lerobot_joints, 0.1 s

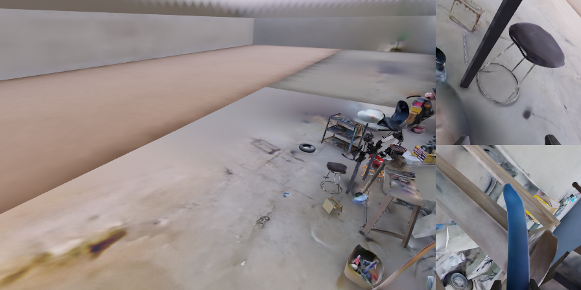R joints 94 77 29 -21 49 -60, 113 -69 753, 74 28 -61, 29 68 67, 19. L joints -13 129 25 -2 68 75, 107 124 631, -31 -88 -35, -86 10 50, 54. Camera 933 -3725 2513, -70 52 -49, 59 80 0
{"right_j1.pos": 93.6, "right_j2.pos": 76.6, "right_j3.pos": 28.6, "right_j4.pos": -20.8, "right_j5.pos": 48.8, "right_j6.pos": -59.6, "right_grip.pos": 21, "left_j1.pos": -13.2, "left_j2.pos": 129.3, "left_j3.pos": 24.9, "left_j4.pos": -1.9, "left_j5.pos": 68.4, "left_j6.pos": 75.0, "left_grip.pos": 58}

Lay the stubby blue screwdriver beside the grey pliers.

{"right_j1.pos": 84.2, "right_j2.pos": 66.2, "right_j3.pos": 35.6, "right_j4.pos": -47.9, "right_j5.pos": 38.4, "right_j6.pos": -53.2, "right_grip.pos": 0, "left_j1.pos": -13.2, "left_j2.pos": 129.3, "left_j3.pos": 24.8, "left_j4.pos": -1.9, "left_j5.pos": 68.4, "left_j6.pos": 75.0, "left_grip.pos": 58}
